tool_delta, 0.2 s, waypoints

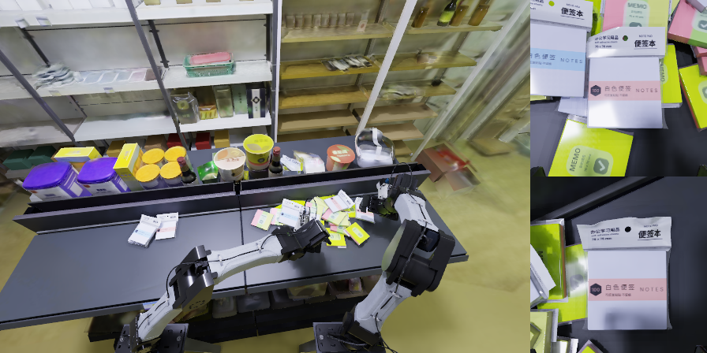R 435 760 467, -2 90 43, 97 13 -23, 92. L 135 748 350, 26 77 58, 95 -11 -29, 92. Camera 854, -1 76 65, 100 1 0

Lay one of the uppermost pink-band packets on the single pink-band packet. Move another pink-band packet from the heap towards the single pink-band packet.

R498502523501499500500 L504500525499501500500
